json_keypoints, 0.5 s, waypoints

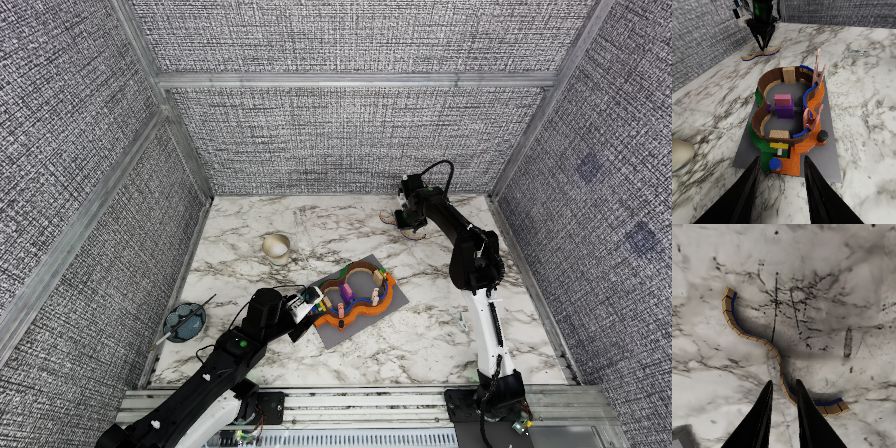R 557 -178 41, 34 5 -94, 15 -99 0, 22. L 214 134 116, 55 -64 -53, -80 -58 -14, 43. Camera -127 75 880, 64 -1 -77, -1 -100 0
{"right": {"points": [516.9, -184.9, 153.9, 554.3, -157.6, 41.2, 560.7, -199.2, 41.1]}, "left": {"points": [147.8, 210.8, 179.4, 189.1, 115.5, 111.5, 239.7, 151.9, 120.5]}}

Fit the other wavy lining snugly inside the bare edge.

{"right": {"points": [523.4, -181.3, 138.5, 562.9, -165.3, 25.9, 565.7, -185.1, 25.9]}, "left": {"points": [192.1, 199.1, 207.6, 225.1, 92.9, 152.5, 277.2, 112.0, 183.8]}}
